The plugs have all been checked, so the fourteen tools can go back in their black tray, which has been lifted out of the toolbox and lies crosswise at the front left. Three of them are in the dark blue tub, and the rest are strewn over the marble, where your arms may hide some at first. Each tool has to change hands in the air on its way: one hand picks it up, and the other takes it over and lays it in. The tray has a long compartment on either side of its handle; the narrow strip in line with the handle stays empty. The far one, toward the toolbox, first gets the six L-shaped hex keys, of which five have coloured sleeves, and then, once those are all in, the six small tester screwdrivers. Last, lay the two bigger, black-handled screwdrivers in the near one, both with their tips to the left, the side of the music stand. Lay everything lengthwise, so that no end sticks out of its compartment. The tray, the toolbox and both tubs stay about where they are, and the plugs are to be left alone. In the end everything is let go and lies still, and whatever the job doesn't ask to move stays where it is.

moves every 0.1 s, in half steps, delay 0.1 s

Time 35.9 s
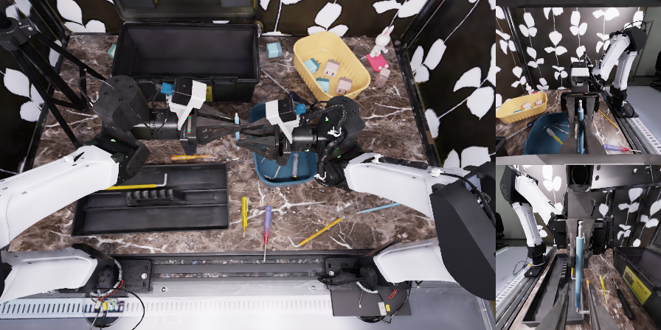C567 R500620316400500499499500600027 L502607316600499501501500400007

L500506500
L500506500
R525516495 L474518499497496506493
R551532487501500496500 L448532496494492511493
R549532487 L450530495494494509493
R559534477503496486500 L449532490491490517493
R564538465506490477500 L454540485486488522493
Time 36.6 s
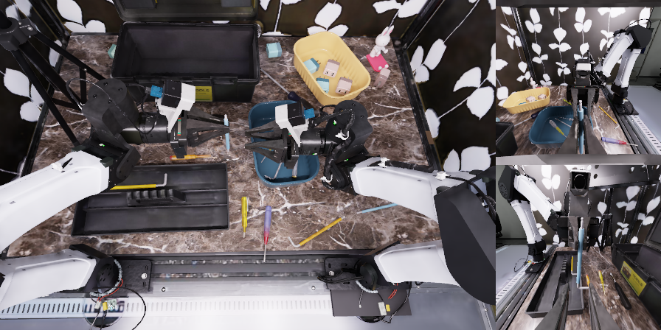C567 R505622316400502500500500600027 L496610316600502506506498400007

R564544461503488474500 L454544483483488523493
R570550454500488467500 L454558483482484531493
R571554446497484463500 L456574484478480539493
R561546448493486470500 L464566487481484533493
R569548438492484466500 L466564487483484537493
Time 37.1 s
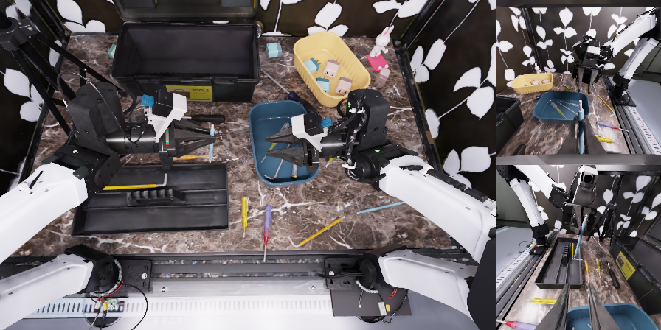C567 R516624313402518499498490599027 L489615313598517514515492401007

R577550429493484462500 L467564490484486544493
R582554424494484458500 L469562490486486550493
R584564420494484456500 L472558487490490553493
R581572416493482454500 L473562483489492555493
R577572417492482456500 L475562481489494557493
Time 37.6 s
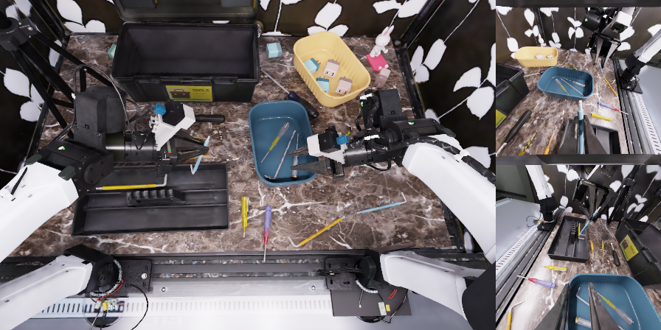C567 R530631306409541497489485598027 L484626312588543520527489404007

R570564422494482456500 L477558483489498559493
R567560425496484456500 L476556487491500559493
R561556424496486456500 L476556489490504561493
R559558426494488456500 L474554487490506561493
R554556431494488456500 L474550487491508559493
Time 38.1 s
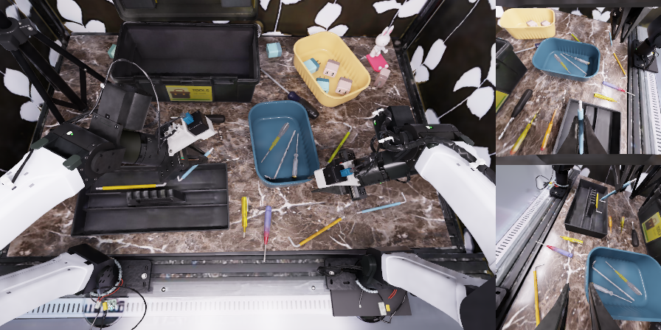C567 R542641297425566494477482596027 L483634310569571518530495405007

R553554437492490456500 L474546487491510559493
R548552440492492456500 L472542485491512559493
R546550442492492456500 L472540487491514559493
R540548440492492456500 L470536484491516557493
R537548446493494454500 L468534484489518557493
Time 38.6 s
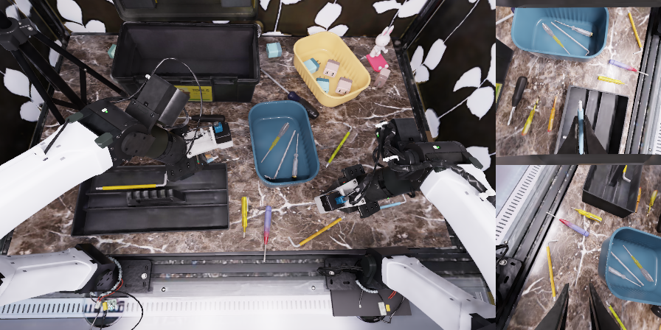C567 R550648291446584496466482592027 L482641310542590512525501403007

R536546450493496454500 L470530484489520557493
R537544456495498454500 L470528484489524557493
R536542462495500454500 L474530485487524557493
R535542466497500453500 L476530487488524555493
R532542470497500453500 L478538488488518541493
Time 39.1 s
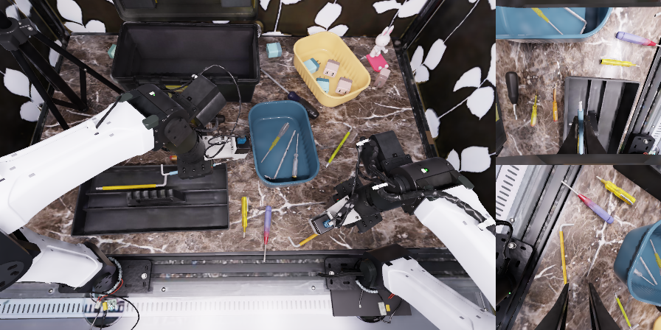C567 R554653285471596498454487588027 L483646310514599505512503401007

R530540471499502451500 L478542488490510529493
R528532479497506463500 L476530487493506517493
R524532482498508469500 L478532486491504513493
R524534482495510473500 L479538482492504511493
R518534479492506476500 L483534484492504511493
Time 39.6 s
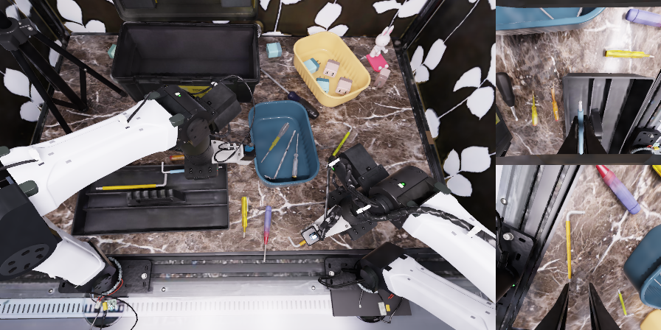C567 R556657283491600504449492585027 L482651310504600504507504400007

R518532479491506482500 L485534485492504509493
R518530481490508486500 L486530487492504509493
R516532481490506490500 L485532485490504508493
R514528478489504492500 L485526485490504508493
R514528478489504492500 L483528482490504508493
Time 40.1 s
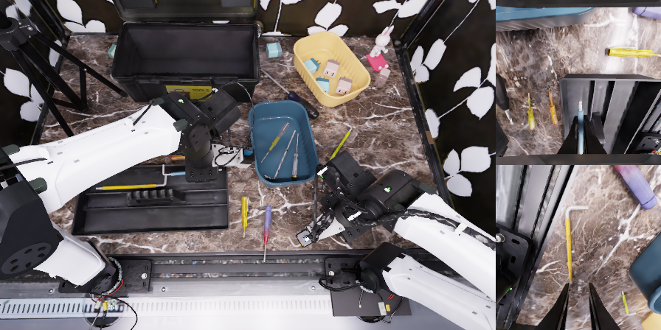C567 R556660283497600505450494586027 L482655310503600504507504400007

R515528476487502491500 L481528480490504508493
R517528475487502491500 L481530480490504508493
R517526475487502493500 L483524481490504508493
R517520477487502493500 L485518483490504508493
R515518476489502494500 L483514482490504508493
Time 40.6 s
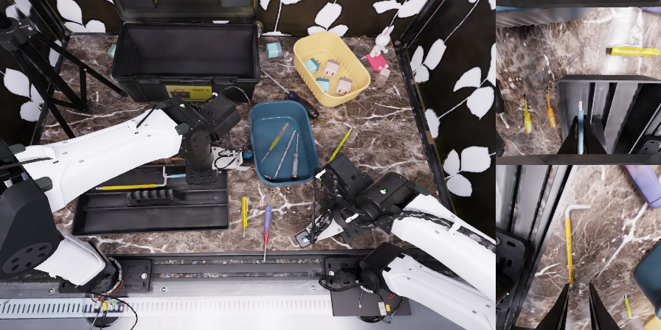C567 R556662283498600505450494586027 L481657310503600504507504400007

R515516476489502494500 L483514482490504508493
R517516477487502493500 L483514482490504508493
R514512480489502494500 L483514482490504508493
R509508483491502494500 L483514482490504508493
R507506487493500497500 L486510487493502507493
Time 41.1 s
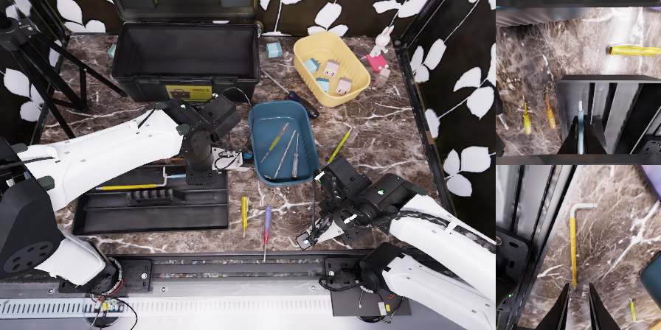C567 R557663282499600503450497587027 L481658310502600503506503400007

R506502491 L490504490495500503493
R503500494 L495500495
R501500496 L496498497
hold
hold
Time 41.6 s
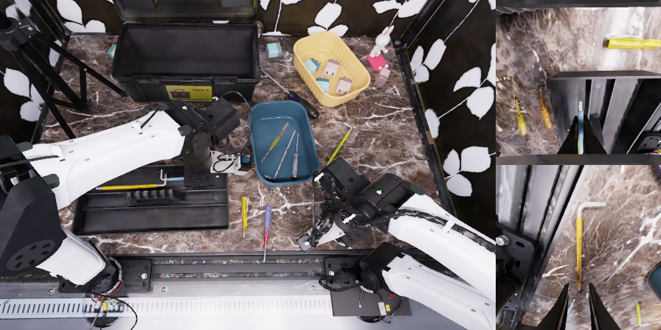C567 R558664280501600500450500587027 L480659308499600501505501400007

hold
L504498501
L502498500
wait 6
L502496502
L504496503
L502496502
R497516506 L505524505
R496532509 L507550507
R496540509 L503566505
